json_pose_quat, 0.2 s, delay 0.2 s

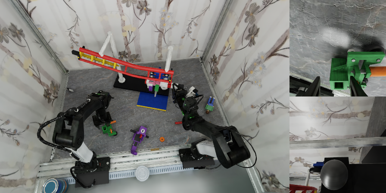R 359 -215 212, 98 20 -1, -2 3 -100, 19. L 214 242 56, -26 12 -96, 27 -94 -20, 46. Camera -129 -4 961, 50 -3 -86, -10 -99 -2
{"right": {"position": [0.359, -0.215, 0.212], "rotation": [0.552, -0.545, 0.457, -0.435], "gripper": 0.019}, "left": {"position": [0.214, 0.242, 0.056], "rotation": [0.082, -0.978, -0.149, 0.120], "gripper": 0.046}}

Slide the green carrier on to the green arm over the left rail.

{"right": {"rotation": [0.552, -0.545, 0.457, -0.434], "gripper": 0.004}, "left": {"position": [0.206, 0.237, 0.048], "rotation": [0.083, -0.974, -0.156, 0.143], "gripper": 0.047}}
